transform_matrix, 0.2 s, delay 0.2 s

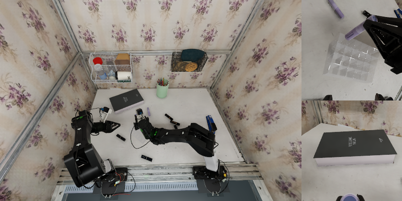R 323 152 158, 86 45 -24, 45 -89 -6, 16. L 248 276 178, 41 -74 -54, -47 -68 57, 42. Camera -135 70 879, 64 -2 -77, -2 -100 1
right matrix: 0.241 0.445 0.862 0.323 0.053 -0.893 0.446 0.152 0.969 -0.062 -0.239 0.158; gripper: 0.016
left matrix: 0.786 -0.465 0.407 0.248 -0.019 -0.677 -0.736 0.276 0.618 0.571 -0.541 0.178; gripper: 0.042

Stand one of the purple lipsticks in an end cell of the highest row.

right matrix: 0.248 0.453 0.856 0.324 0.109 -0.891 0.440 0.153 0.963 -0.016 -0.271 0.138; gripper: 0.009
left matrix: 0.786 -0.466 0.407 0.248 -0.020 -0.677 -0.736 0.277 0.618 0.571 -0.541 0.177
